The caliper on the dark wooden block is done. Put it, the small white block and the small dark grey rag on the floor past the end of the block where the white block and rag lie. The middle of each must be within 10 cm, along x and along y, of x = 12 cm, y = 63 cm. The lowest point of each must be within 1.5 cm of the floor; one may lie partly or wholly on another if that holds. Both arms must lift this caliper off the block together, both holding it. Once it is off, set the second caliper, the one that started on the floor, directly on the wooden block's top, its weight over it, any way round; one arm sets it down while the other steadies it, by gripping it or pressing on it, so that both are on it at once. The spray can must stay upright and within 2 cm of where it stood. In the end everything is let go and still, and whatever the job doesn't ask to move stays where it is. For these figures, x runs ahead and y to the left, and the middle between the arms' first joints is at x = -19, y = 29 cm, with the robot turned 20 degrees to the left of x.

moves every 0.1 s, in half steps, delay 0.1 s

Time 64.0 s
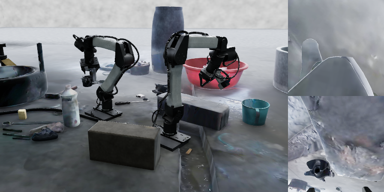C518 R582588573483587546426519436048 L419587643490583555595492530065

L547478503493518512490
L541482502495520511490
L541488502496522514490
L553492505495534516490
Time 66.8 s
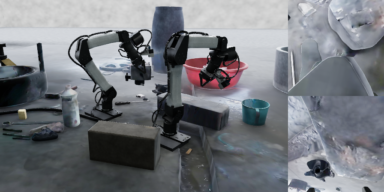C518 R582587573483587546426519436049 L504581614553585498512490401065

L598484486524544484490
L598486483523546486490
L597486480520546487490
L595486479518546486490
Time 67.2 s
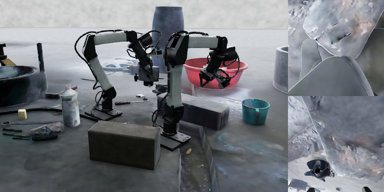C518 R582587573483587546426519436049 L516581607551584485486490401065

R502500501500502500500 L593488475519548484490
R501502503 L589488471517548484490
R499502506 L586490468516550486490
R499502506 L583492465513550487490
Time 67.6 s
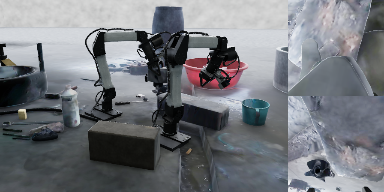C518 R582587573483587546426519436049 L528581601547584473463491408065

R497502508 L579494464512550489490
R496502510 L578498466512542489490
R495502511 L576500465511536490490
R496502510 L567500468509530494490
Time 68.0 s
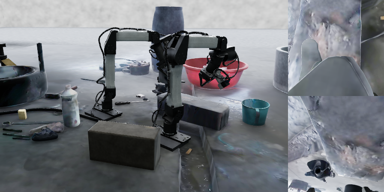C518 R582587573483587545425518436049 L543582596543583464443494418065

R496502510 L553500472507524493490
R498502511 L537500474506520494490
R496502510 L521500478507516497490
R496502510 L518498478507514497490
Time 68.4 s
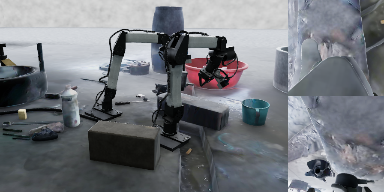C518 R582587574483588545425518436049 L554585592539583460434495425065

R496504510 L514496481505514496490
R495504511 L508494484505512496490
R494504510 L504492486505510496490
R494504510 L502490485505510496490
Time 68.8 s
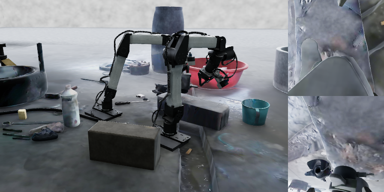C518 R581587575483588545425518436049 L558587590538583458431495428065

R492504509 L502488485505510496490
R493504507 L498488487505510496490
R494504506 L497488486505508496490
R493504503 L497488486504508498490
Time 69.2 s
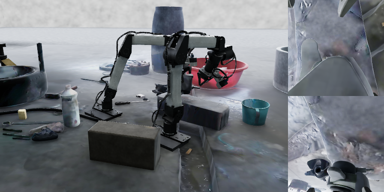C518 R581587576483588545425518436049 L561588589537583458429496429065

R493504503 L496486488504508498490
R494504501 L495484490505506496490
L488484493505506496490
L485482493505504496490
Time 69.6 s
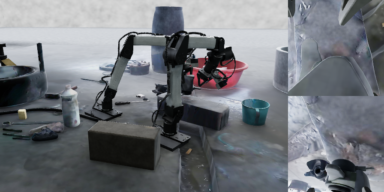C518 R580588577483588545425518436049 L562589588536583457428495430065

L485482493505504496490
L485482493505504496490
L484482495505504496490
L485482498505502496490
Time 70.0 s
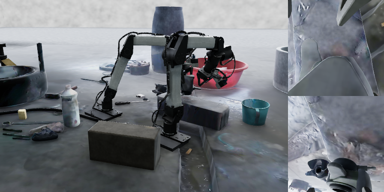C518 R580588577484587546425520437049 L562589587536583457428496431065

L487484502
L487484506
L489484507
L490484505
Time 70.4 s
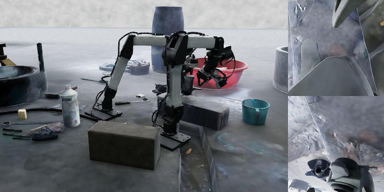C518 R580588577484587546425520437049 L562589586535583457427496432065

L490484505
L492490502
L496500502
L499512502
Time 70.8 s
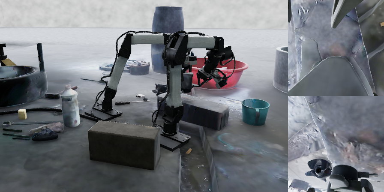C518 R580588577484587546425520437049 L560585587538583458427499432065

L503518502
L503516502
L508508503
L509506501
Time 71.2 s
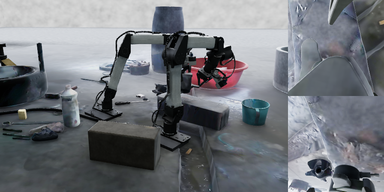C518 R580588577484587546425520437049 L559586587537583458427498432065

L509506501
R514500508503500495500 L509506501
R527498517506504490500 L509506501
R520516522505502492500 L508506503
R509534524 L509506501
R496544521500500500500 L509506501
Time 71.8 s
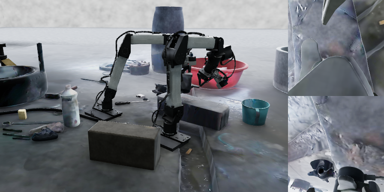C518 R582589578486587547426522437049 L559586587537583458427498432065

R497538517499500502500 L508506503
R502526515 L506504501
R503522514 L506506501
R504520512 L504506500
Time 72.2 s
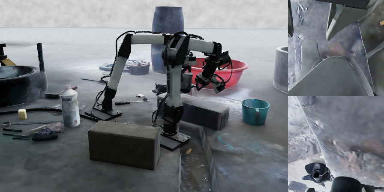C518 R579596580484587546426520436049 L560586587537583458427498432065

R507516511 L504506500
R506514509500502500500 L504506500
R505514508 L504506500
R501512506 L503506499
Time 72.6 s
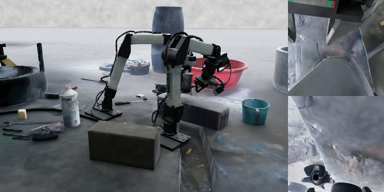C518 R579598581484587546426520436049 L560586587537583458427499432065

R500512504 L502504501
R502508504499502502493
R505506503499502502493
R505504503500502500482
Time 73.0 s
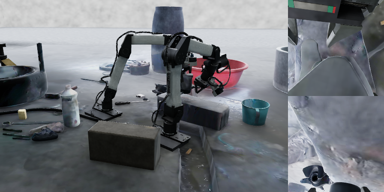C518 R578600582483588545426519435044 L560587587537583458427498432065

R507504504500502500486
R505504503500502500481
R505506503500502500487
R505508503499502502493 L501508498
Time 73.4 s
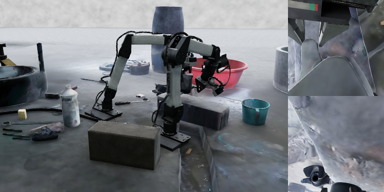C518 R579599582484587546426520436021 L560587587537583458427498432065

R502512501 L505520496502500501490
R501516498 L506528494503500502490
R501520498 L508538495
R499520497498500503507 L507542493504502505490
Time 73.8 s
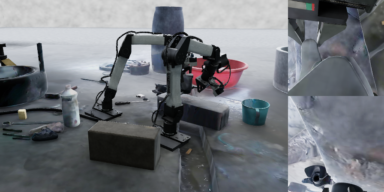C518 R579600582485587546426521436020 L561587587537583459427499432065

R500518496 L508544491
R498516496 L507542493
R497512498 L507542493505500503490
R495508497 L505542492505500503490
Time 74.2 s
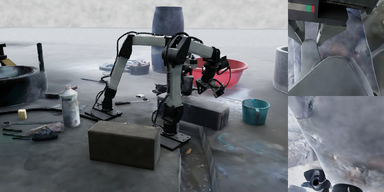C518 R580603582486588545426521436020 L561590587536584459427498432065

R494504499501500506500 L505542492505500503490
R493500500503500507500 L505542492507500504490
R490498501505500508500 L504544493507500504490
R489496503505500508500 L503542495507500504490
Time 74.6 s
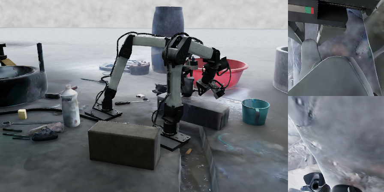C518 R581604581487589544426521436020 L562591586537583459427499432065

R488496504504498509500 L501540494506500506490
R487492506505498508500 L500538496506500506490
R487492506505498508500 L499536497506500506490
R488492504505498508500 L500536496506500506490
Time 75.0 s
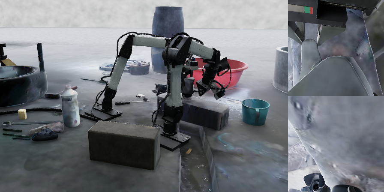C518 R581605581487589544426520436020 L562592586537583459427499432065

R488492504505498508500 L500536496506500506490
R488490504505498508500 L499534497506500506490
R487488506506498506500 L498532499506500506490
R486486508506498506500 L497528501506500506490
